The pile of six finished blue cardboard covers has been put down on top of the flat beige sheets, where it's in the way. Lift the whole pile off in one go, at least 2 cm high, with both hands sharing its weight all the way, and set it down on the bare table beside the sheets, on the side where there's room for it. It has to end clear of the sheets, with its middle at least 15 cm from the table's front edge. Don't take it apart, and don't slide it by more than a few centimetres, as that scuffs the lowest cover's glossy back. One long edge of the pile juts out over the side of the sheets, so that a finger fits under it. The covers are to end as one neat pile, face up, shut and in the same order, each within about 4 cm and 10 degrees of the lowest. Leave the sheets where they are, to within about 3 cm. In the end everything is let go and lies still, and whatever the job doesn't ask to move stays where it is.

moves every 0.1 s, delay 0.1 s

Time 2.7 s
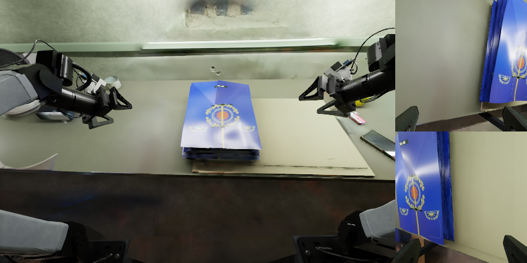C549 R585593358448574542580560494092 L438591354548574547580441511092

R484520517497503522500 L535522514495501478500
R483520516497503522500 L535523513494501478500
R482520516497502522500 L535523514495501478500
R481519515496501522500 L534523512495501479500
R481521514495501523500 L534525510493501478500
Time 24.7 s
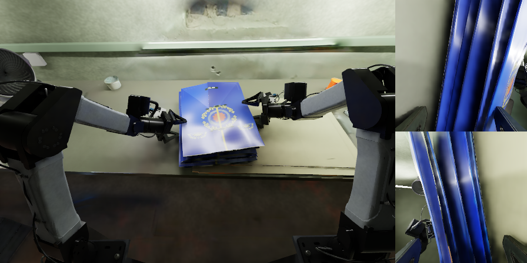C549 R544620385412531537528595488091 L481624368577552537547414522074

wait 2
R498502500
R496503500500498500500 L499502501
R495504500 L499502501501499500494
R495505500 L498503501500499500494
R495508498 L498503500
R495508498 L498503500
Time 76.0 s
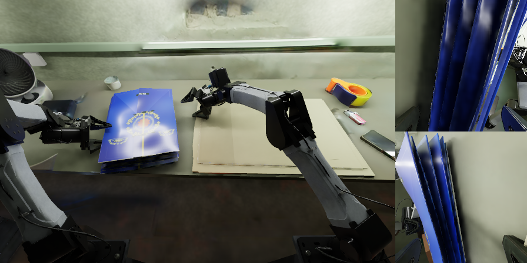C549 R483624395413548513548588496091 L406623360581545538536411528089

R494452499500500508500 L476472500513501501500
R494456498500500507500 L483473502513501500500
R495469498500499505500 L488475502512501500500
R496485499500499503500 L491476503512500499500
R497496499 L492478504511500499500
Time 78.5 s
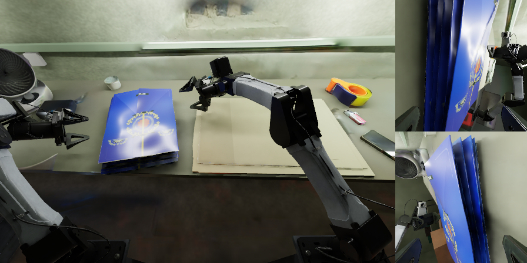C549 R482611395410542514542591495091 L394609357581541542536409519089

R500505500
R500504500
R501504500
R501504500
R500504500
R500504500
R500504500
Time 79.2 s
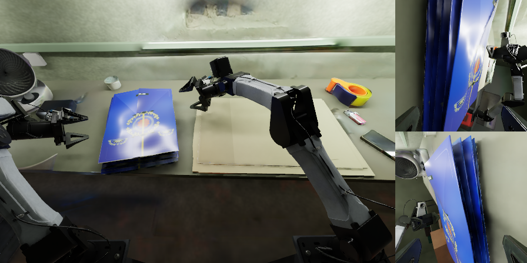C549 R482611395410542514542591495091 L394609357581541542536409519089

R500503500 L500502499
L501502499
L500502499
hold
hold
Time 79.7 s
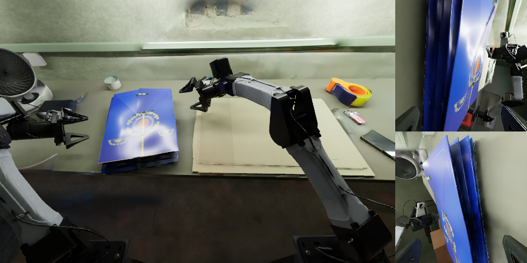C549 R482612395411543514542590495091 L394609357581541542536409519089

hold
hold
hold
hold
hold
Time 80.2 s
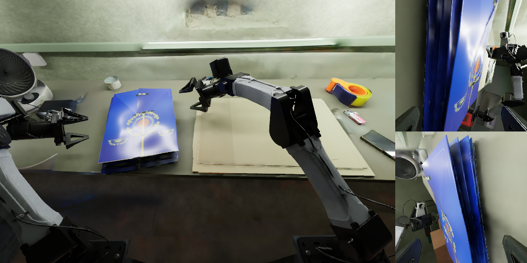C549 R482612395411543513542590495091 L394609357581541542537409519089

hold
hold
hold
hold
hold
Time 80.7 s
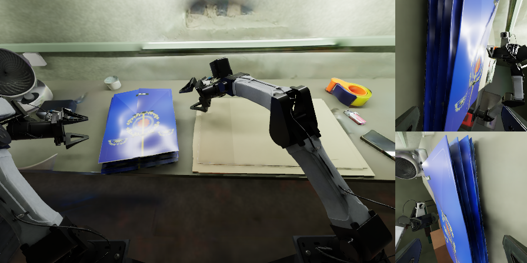C549 R482612395411543513543590495091 L394609356581541542537409519089

done
